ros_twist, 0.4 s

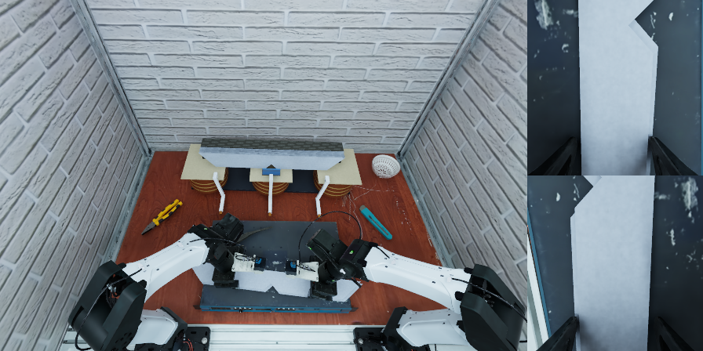R 140 -88 61, 1 32 -95, 99 -11 -3, 70. L 165 134 60, -6 -32 -95, -99 11 3, 69. Camera -118 64 890, 63 -1 -78, 0 -100 1

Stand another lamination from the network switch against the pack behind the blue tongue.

right_twist: {linear: {x: -0.006, y: 0.000, z: 0.000}, angular: {x: 0.00, y: 0.02, z: 0.00}}
right_gripper: {position: 0.066}
left_twist: {linear: {x: 0.000, y: 0.000, z: 0.000}, angular: {x: 0.00, y: 0.00, z: 0.00}}
left_gripper: {position: 0.069}
